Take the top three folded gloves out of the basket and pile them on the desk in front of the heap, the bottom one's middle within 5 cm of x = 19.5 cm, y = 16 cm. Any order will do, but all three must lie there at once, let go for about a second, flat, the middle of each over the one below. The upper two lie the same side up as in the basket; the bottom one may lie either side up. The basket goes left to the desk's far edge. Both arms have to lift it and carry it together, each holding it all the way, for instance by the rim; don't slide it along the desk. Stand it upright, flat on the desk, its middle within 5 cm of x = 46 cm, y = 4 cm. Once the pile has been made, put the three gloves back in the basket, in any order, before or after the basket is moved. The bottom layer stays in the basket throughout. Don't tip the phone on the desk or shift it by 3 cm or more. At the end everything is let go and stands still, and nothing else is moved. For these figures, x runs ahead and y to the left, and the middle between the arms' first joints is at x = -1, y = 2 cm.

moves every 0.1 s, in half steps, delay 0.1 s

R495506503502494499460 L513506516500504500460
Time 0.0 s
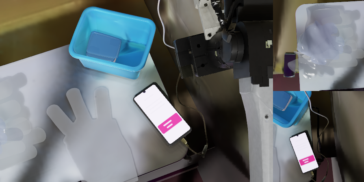C569 R537648324487589544597502526093 L404648288489588546596498527093

R487514505503488501460 L526514531500506500460
R480522509504480500471 L542524552502510499471
R470522512510474501491 L548532563501510497491
R464518513514468504500 L547534570502508499500
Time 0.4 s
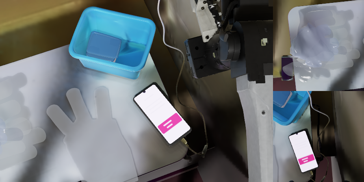C569 R537652325486590541596501529048 L409650293492588546598498520048

R469506510514474504500 L528520551
R468504513515472503500 L528518551504502500500
R463508516515470503500 L532520555504504500500
R460516515514466504500 L545528567504506498500
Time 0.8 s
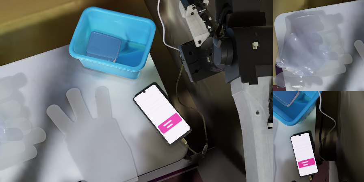C569 R534656326482589542592501539046 L416654301495588547599497515046

R465508512512472505500 L535526552
R466506514515472506500 L533524553502504499500
R462508514515468506500 L535522556504506500500
R459516513515466506500 L546526568504508500500
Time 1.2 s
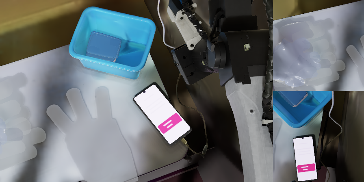C569 R531660327476588542587500550046 L423658309499588547600496509046

R465506510514472504500 L536520553502506499500
R465506512514472504500 L534518554504504500500
R462508514515468506500 L536514558504506500500
R459518513515466506500 L547516570507508501500
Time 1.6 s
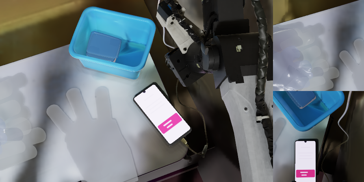C569 R527664329471586541580498560046 L430663317502589546600496504046

R465512510512472505500 L538508557506508499500
R463510511512470505500 L536508558509506500500
R462510514512468505500 L539504563509506500500
R457522514510466506500 L550508575509510500500
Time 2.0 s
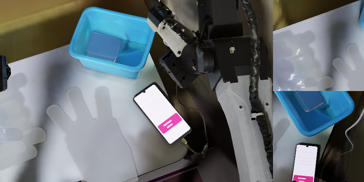C569 R524667330466584541573496569046 L436667325505589546600496498046

R464520508507472505500 L541508560506508499500
R462520509507472505500 L539512556506508499500
R460518510510468506500 L541510560506508499500
R457524512510464506500 L553510573508510498500
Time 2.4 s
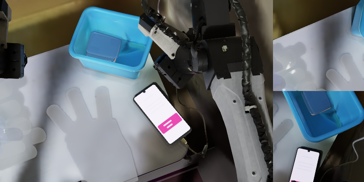C569 R520671332460583539563494577046 L444671334507588547600496492046

R465518507508472507500 L544508556506508499500
R464518508508472507500 L543512554505508497500
R460516510510468506500 L545512558505510497500
R456524510510464506500 L555514573507512496500
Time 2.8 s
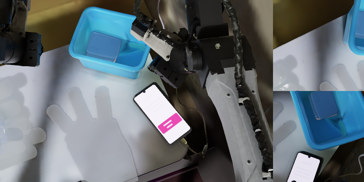C569 R517675334455582536554492584045 L450674343510588547599496487046

R463520507507472505500 L545514553505510497500
R465518503507472505500 L544516547504512498500
R466514505508472507500 L541510546504512498500
R464516506508472507500 L545508553505512497500
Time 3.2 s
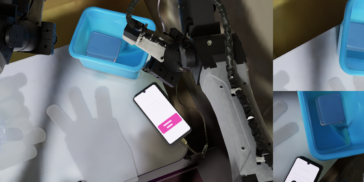C569 R514678335452581533545490589045 L456677350512587548598496483046

R467518502506474506500 L543516542502512499500
R469514501504478507500 L537518530499512498500
R474506498504482507500 L526512518499510498500
R476506497503484505500 L521508514499508498500
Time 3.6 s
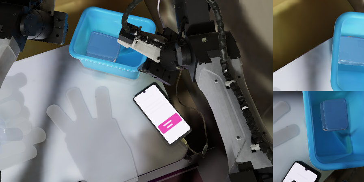C569 R511681337449580531537488592045 L461679357514586549598496479046

R478506496501486506500 L520508512497508499500
R478508496501486506500 L522508515497508499500
R479510495499486507500 L523512513497508499500
R479508495501486506500 L523516508496508500500
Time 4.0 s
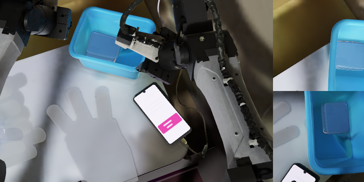C569 R510681337448580530533486593045 L463679360516585550597495477046

R478508494499488507500 L522516506496508500500
R478508494498488505500 L520512507497508499500
R480506493498490505500 L515510503497508499500
R483504493498490505500 L512508501497506499500
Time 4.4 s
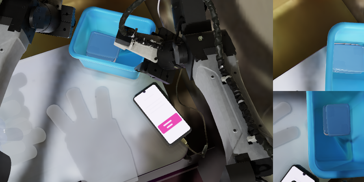C569 R509683337447580529530486594045 L465680362516585549597495476046

R485500492498492505500 L512506501
R485500492498492505500 L509506500
R485500492498494505500 L511508499
R487500493498494505500 L511508499
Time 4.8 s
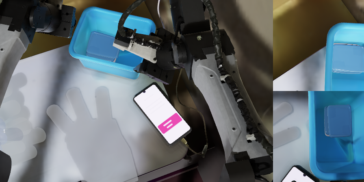C569 R508683337446579528529486595045 L465680362517585549597495475046

R491500496 L509508500
R496502497 L506504499
hold
hold
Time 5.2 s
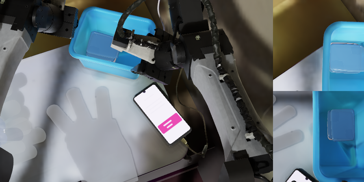C569 R507683337443578527527487595045 L466681362518586548596495474046

hold
hold
R495510503 L504510507
R489520506 L508520511
R477542512 L520544524
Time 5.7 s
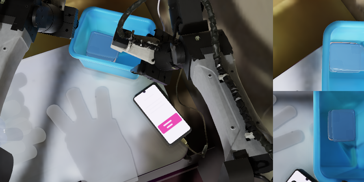C569 R506684336443578526526487596045 L467682362518586547596495473046

R468554517500500500500 L524560532
R474546519 L522552532
R477536524 L515544533
R481524528506506499500 L508534532506496499500
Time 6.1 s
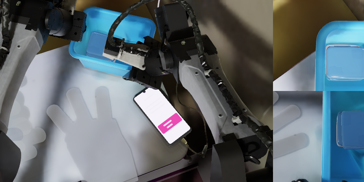C569 R501692337442578522523490597045 L470691364518587545596495471046

R483524527506506499500 L506528533506496499500
R487524523504508498500 L505524529506496499500
R493522520503508496500 L505518527506496499500
R496514518503508496500 L504510520506496499500
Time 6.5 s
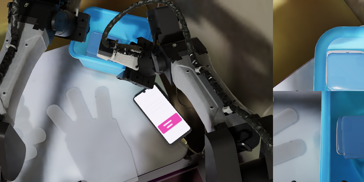C569 R498696339441577523522488597045 L471696367519587545596495471046

R498512517503508496500 L504508520506496499500
R499514514501508497500 L504508520506496499500
R499516514500508496500 L502512521504496500500
R498518513500508496500 L502514520504494500500
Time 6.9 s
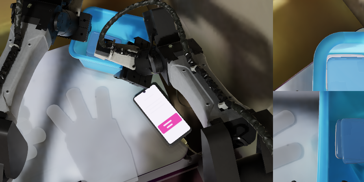C569 R496698340441577524523487597045 L472698369519587546596495471046

R499514512500508496500 L501512518504494500500
R501510511500508496500 L499506512
R506506511500508496500 L500504509
R507504510500508496500 L500504509
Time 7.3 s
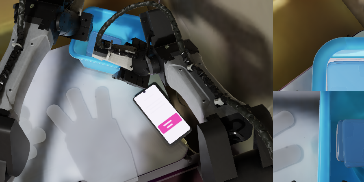C569 R495699340441577524523488597045 L473699370519586547595495471046

R507504510500508496500 L498504508
R507504510500508496500 L497504506
R507504508501506497500 L496506505
R503502505 L496508502
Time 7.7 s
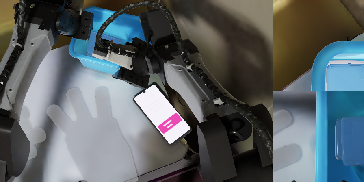C569 R495700341442578525524488596045 L473699371519586548596494472046

L497508499
L496508497
L499504498
hold
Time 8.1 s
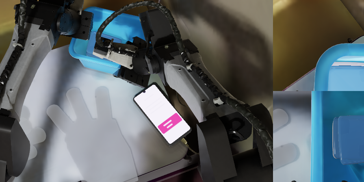C569 R496700342443578526526487596045 L473700371518586549596495473046

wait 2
R499500498500500500495 L499502498498502501495
R499500498500500500495 L499502498498502501495
R500498500500500500492 L501502497498502501492
R500498500500500500492 L501500497498502501492
R501498502500500500492 L499496498500500500492
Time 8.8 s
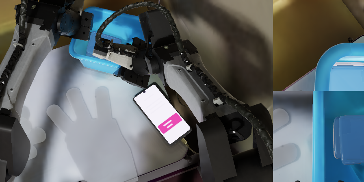C569 R496700341443578526526487596037 L472700371518586548596495473037

R501498502500500500492 L500494500500500500492
R500498500500500500492 L501494502500500500492
R500498500500500500492 L501494502500500500492
R501498502500500500492 L501494502502500499492
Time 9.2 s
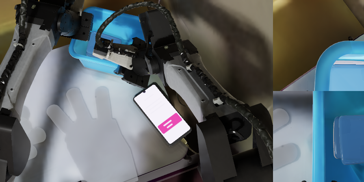C569 R496700341443578526526487596023 L472700371518586547596495473023

R500498500500500500492 L500496500502500499492
R500498500500500500492 L500498500502500499492
R500498500500500500493 L500498500502500499493
R500498500500500500494 L500496500502500499494
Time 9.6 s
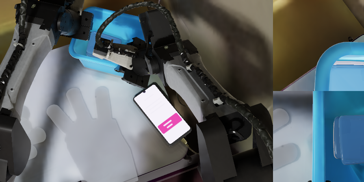C569 R496700341443578526526487596012 L472700371518586547596495473013

R500498500500500500495 L500496500502500499495
R500498500500500500495 L500496500500500500495
R500498500500500500495 L500498500500498500495
R500492500500500500506 L499492498499498498506
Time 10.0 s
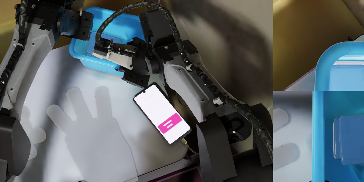C569 R496700341443578526526487596011 L473700371518586548596495472013

R502486499 L499486498
R496472497 L494472497
R494458497500496500500 L488456495500496500500
R478446494501490502500 L468444488500488500500
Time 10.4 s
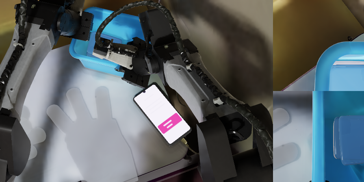C569 R496700341444579525526488596011 L473700371518586547596495472013

R463438495504484503500 L449434482502484499500
R445442491506478503500 L430440472504478498500
R432448491509472504500 L413444465504472500500
R438460495508474507500 L421454472506474499500
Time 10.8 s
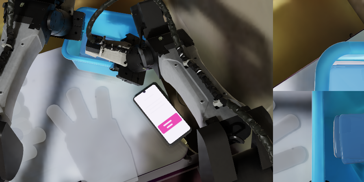C569 R490693338443580518518491598011 L464695366515587546598494480013

R439472501508474507500 L424466477507474501500
R437480502508472507500 L421474477506472499500
R434482499508472507500 L419476473505472502500
R430480501509470509500 L415474473507472501500
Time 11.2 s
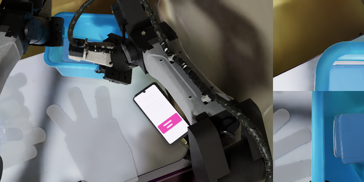C569 R483693336442581511507491599011 L454694361510588547599494491013

R428482501509470509500 L414472471508470502500
R436484503509472509500 L423474476508474502500
R440494503509476509500 L432484480508476502500
R450500504509478509500 L444492485508480502500
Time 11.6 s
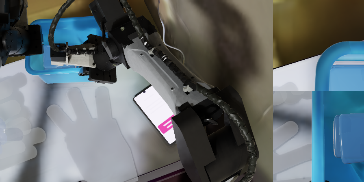C569 R473693335441580503493491599011 L441695355502587548600494506013

R454504504507480508500 L449496486505482502500
R461498508507484510500 L460490494508486502500
R469498510509488509500 L469488501508490502500
R473498510509490509500 L476488502508492502500
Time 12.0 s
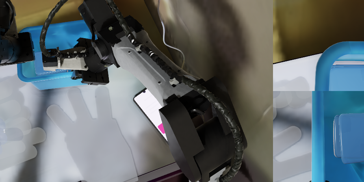C569 R469697334441581499487492599011 L436698352500588548599494512013

R474500512510492510500 L478488505509492504500
R473502510508492511500 L478492505509492504500
R473504510508492511500 L478492505507494505500
R477500508508494511500 L480488504506494503500
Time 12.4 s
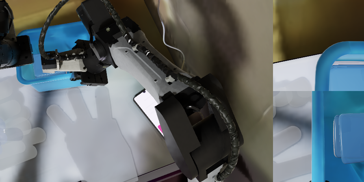C569 R468699334441581498484491598011 L435700352499587549599493514013

R479502507507494510500 L484492504505496504500
R481506506506494511500 L485498501504496503500
R481508503505494509500 L485500501
R483506502505494509500 L487500500
